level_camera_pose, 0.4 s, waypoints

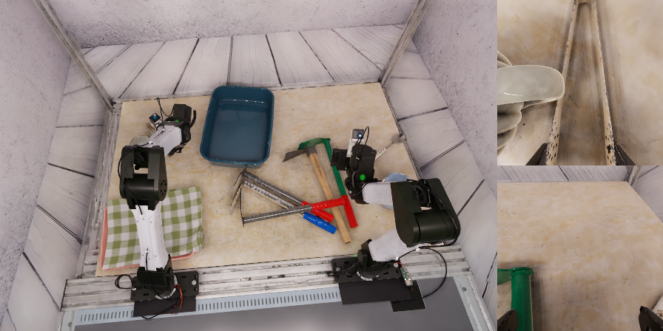R 337 886 542, 14 47 87, 99 -9 -11, 93. L -316 941 607, -45 82 35, 66 4 75, 52. Camera 960, -2 88 48, 100 2 0
R584722385514547587599491489093 L421735402455582535566504575052

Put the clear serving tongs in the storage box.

L421735403457582537568501574052
